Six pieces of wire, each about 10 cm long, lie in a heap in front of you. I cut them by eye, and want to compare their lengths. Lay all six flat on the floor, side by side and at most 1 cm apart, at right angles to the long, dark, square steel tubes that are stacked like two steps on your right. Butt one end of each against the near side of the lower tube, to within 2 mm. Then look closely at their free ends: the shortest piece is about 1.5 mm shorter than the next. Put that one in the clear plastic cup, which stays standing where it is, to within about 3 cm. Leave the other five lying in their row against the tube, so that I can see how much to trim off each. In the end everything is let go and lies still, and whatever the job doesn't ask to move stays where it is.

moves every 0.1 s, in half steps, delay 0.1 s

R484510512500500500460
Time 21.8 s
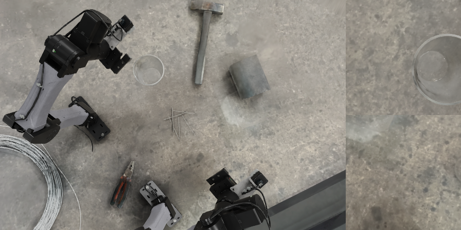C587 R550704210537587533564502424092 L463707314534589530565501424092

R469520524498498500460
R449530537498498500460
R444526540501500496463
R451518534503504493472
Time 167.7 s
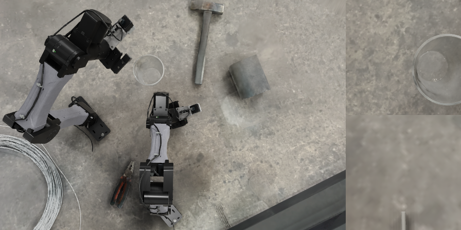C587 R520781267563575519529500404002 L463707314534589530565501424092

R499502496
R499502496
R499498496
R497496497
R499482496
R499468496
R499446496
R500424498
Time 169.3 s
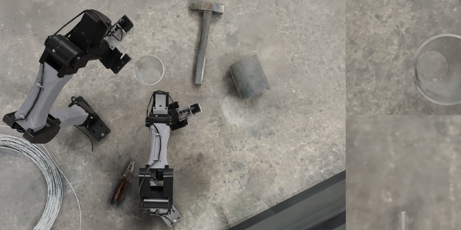C587 R520775265562577515529495405002 L463707314534589530565501424092

R503484505506502499498
hold
hold
hold
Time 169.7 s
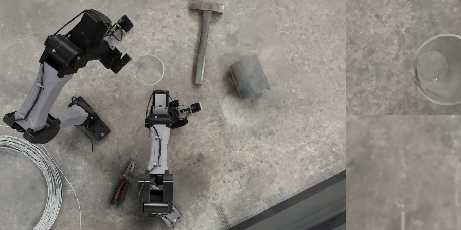C587 R520771267562576518529499404002 L463707314534589530565501424092

hold
hold
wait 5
R507496478500508498498 L497500503
R513488458500518500498 L493500506500496500500
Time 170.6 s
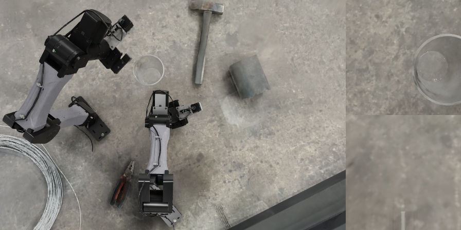C587 R520771267562576518528499404002 L463707314534589530565501424092

R518484430498526500498 L486500511500492500500
R523480408498532500498 L481500517500490500500
R527480399498536500498 L478500520500488500500
R528486395498536500498 L474500521500486500500
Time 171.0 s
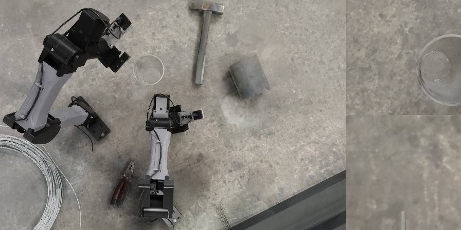C587 R521769259564576512518500402002 L461707315533589531567501426092

R526490393496536501498 L471500523500486500500
R525492389496534501498 L467500524500484500500
R518494413496526501498 L476500518500488500500
R518496413496526501498 L476500518500488500500
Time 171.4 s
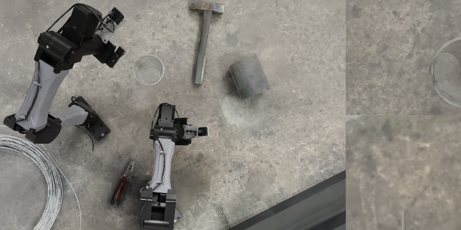C587 R525767246564576501501501400002 L457707319530589533573501432092

R520498409496528501498 L470500520500484500500
R524500394496532501498 L461500526500480500500
R517498414496524501498 L470500520500486500500
R515498414494524501498 L468500520500484500500
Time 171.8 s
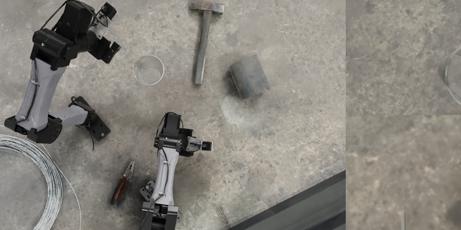C587 R529766234564577493487501401002 L452707322528589535578501437092

R516502412494526501498 L464500521500484500500
R520504394494530501498 L457500525500480500500
R514504412494524501498 L467500518500484500500
R513502415495522503498 L469500516500486500500
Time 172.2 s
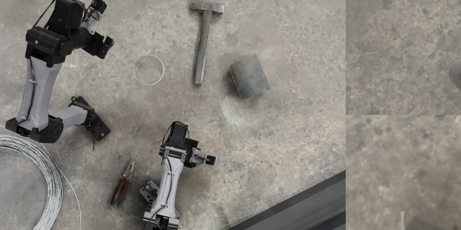C587 R532765222562577485474502403002 L446707325524589538583501445092

R514504412495524503498 L465500517500484500500
R518508395493528504498 L456500521500480500500
R509508418493522504498 L467500516500486500500
R507510418493520506498 L470500513500488500500
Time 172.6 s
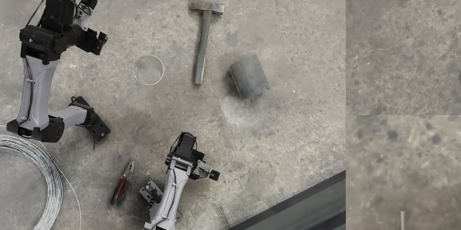C587 R536765211560577477461503408002 L441707327521589540588501452092

R511512415493522506498 L470500513500488500500
R515514400493526506498 L464500515500484500500
R509512426494516508498 L474500510500488500500
R508514430496514507498 L478500509500490500500
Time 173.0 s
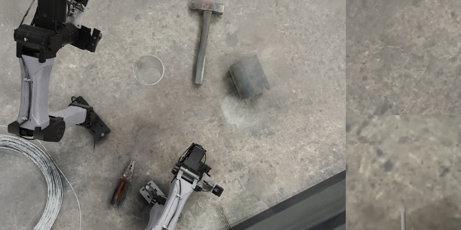C587 R538766199556577469448503415002 L437707328518589541591501458092

R514516429497514507498 L478500509500490500500
R517518416497520507498 L474500510500488500500
R513516443499512506498 L480500509500490500500
R517520449501510506498 L485500508500494500500
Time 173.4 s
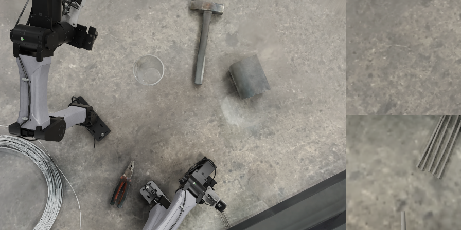C587 R541766184549576458435500424002 L433707329516589542593501463092

R522524443503510505498 L487500507
R524526428503518505498 L487500507500494500500
R520522454505508503498 L491500506
R526524461507506503498 L495500505
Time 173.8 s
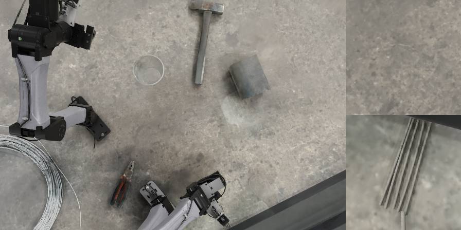C587 R544768172541576450425498434002 L431707330515589542594501465092

R530530454507508503498 L495500505
R533532441507514503498 L495500505
R529532458507508503498 L495500505
R530532470507504503498 L497500505
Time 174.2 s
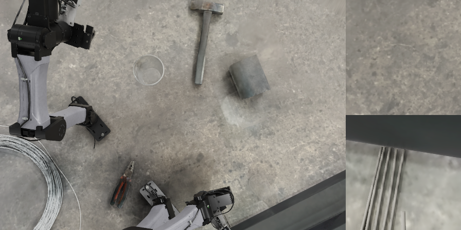C587 R547771162534577446417498444002 L431707330515589542594501466092

R529530477506504501498
R527530475506504501498
R525524484508502498498
R524520490507498496498
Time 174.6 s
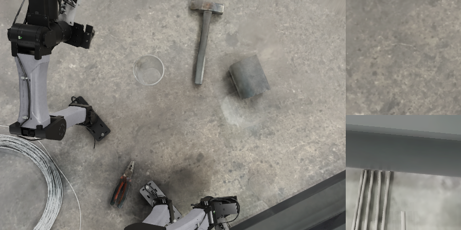C587 R549774156529578444413496450002 L430708330515590542594500466092

R523518494507494496498
R521520493506492499498
R519522493506492499498
R514522499506492501498
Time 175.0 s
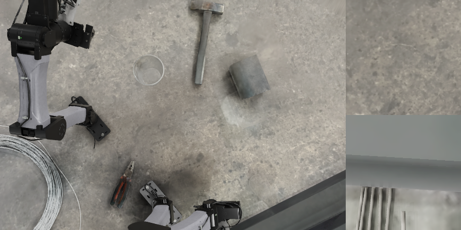C587 R551775153529577444413498452002 L430707330515589542594500466092

R512522499506492501498
R512522499506492501498
R512522497506492501498
R509520502506492501498
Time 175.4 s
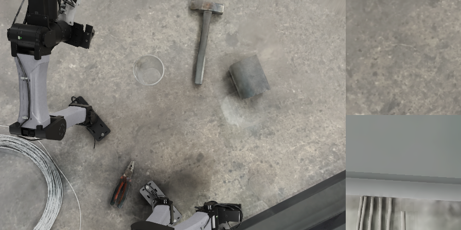C587 R552776151529577444413498451002 L430707330515589542594500466092

R510518506506492501498
R508516508506492501498
R506516507506494501498
R506516507506494501498
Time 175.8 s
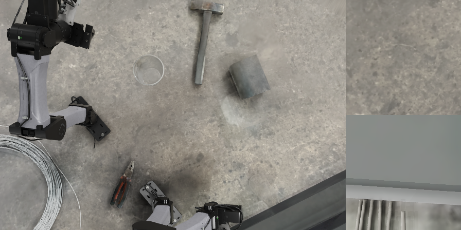C587 R552776151529578444413498451002 L430707330515589542594500466092

R506514507506494499498
R506512507504494499498
R503508505
R505504503
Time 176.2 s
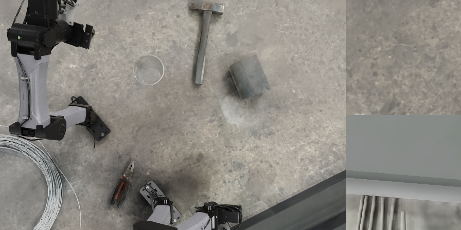C587 R553778152530579446414498449002 L430707330515589542594500466092

hold
hold
hold
hold
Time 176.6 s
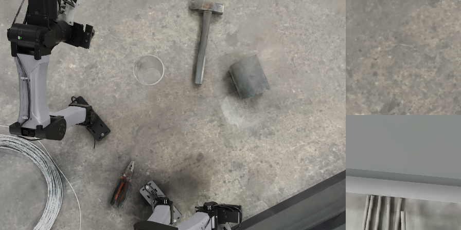C587 R553778152532579447415499448002 L430707330515589542594501466092

R499504494
R502506491
R504506491
R506504492
R507502494
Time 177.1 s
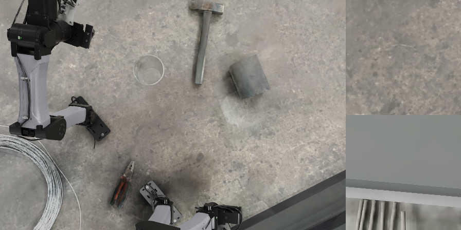C587 R553779151531579447414499449002 L430707330515589542594501466092

R507502494
R505502495
R503500497
hold
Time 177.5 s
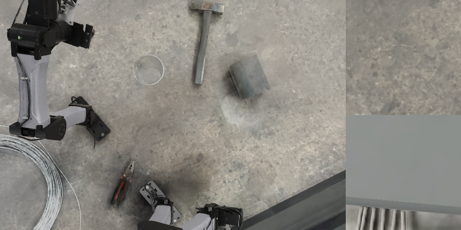C587 R554780150531579447414499449002 L430707330515589542594501466092

hold
hold
R502500500502498500514
R502500500502498500506
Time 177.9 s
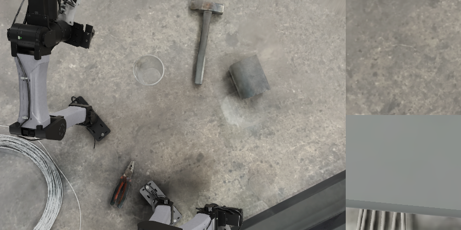C587 R554780150531579447414499448003 L430707330515589542594501466092

hold
hold
hold
hold
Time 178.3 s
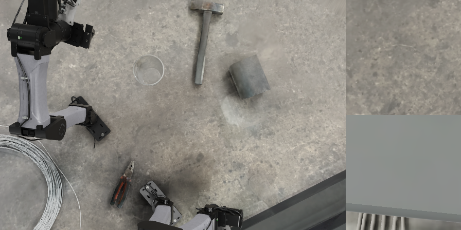C587 R554780150531579448415499448006 L430707330515589542594501466092

hold
R500488502498502499500
R499478504495504497500
R495468512490506494500
R488458519486510493500
R478450536484514492500
R466446547482518492500
R458448555482520492500
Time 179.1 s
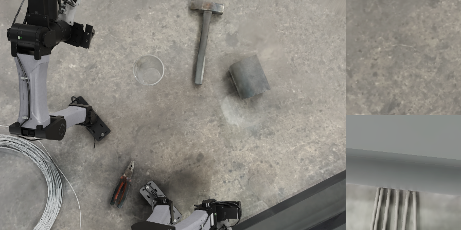C587 R554776156535576446415500447006 L430707330515589542594501466092

R451454553482522492500
R448462541482522494500
R452470522483522496500
R457476510481522498500
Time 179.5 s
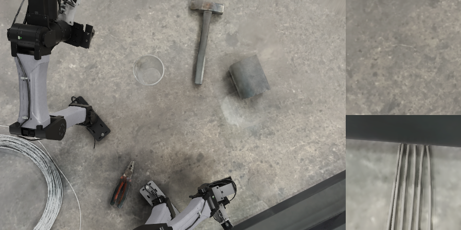C587 R550772168537573443414503449006 L430707330515589542594501466092

R463478507481520498500
R469478509481516498500
R475478506481512496500
R477478499481510498500
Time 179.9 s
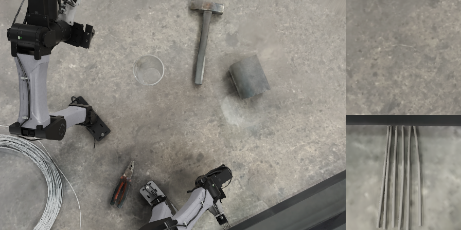C587 R546772172533571438411502454006 L430707330515589542594501466092

R479478497481508498500
R481478498481508498500
R484478500481506498500
R484478500481506498500
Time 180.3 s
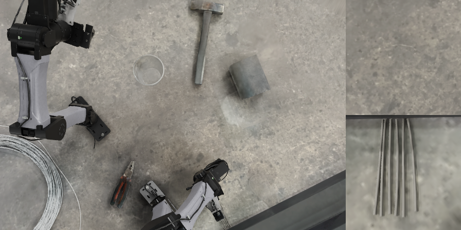C587 R544772174532570436410503457006 L430707330515589542594501466092

R486478493482504500500
R489476488482502502500
R490476486482502502500
R492476485482500502500
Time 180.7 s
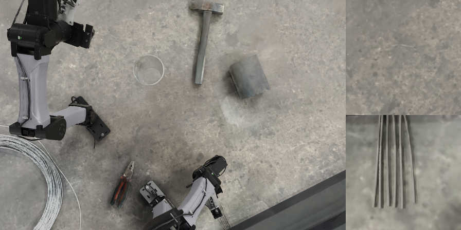C587 R543773176532569435409504459006 L430707330515589542594501466092

R492476485482500504500
R493476487482498504500
R491480488484498504500
R489486486487498505500
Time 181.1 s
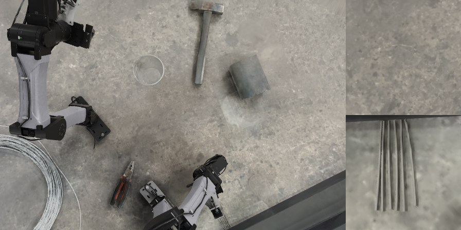C587 R544771176532567433409504460006 L430707330515589542594501466092

R489490486491500506500
R491494490493500506500
R495498495
hold
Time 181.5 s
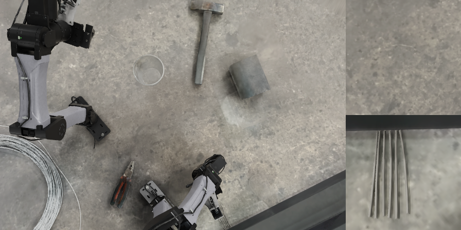C587 R542770175532564430409500459006 L430707330515589542594501466092

hold
hold
hold
R505512486502500500506
R510524471502500500506
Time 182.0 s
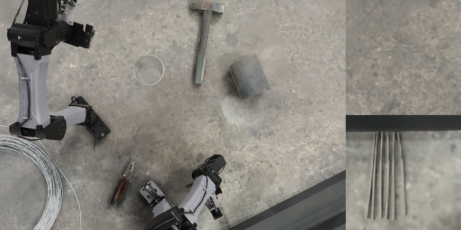C587 R542770174531563429409499459007 L430707330515589542594501466092

R508524473
R512528471
R518526479505494495500
R519526477505494495500
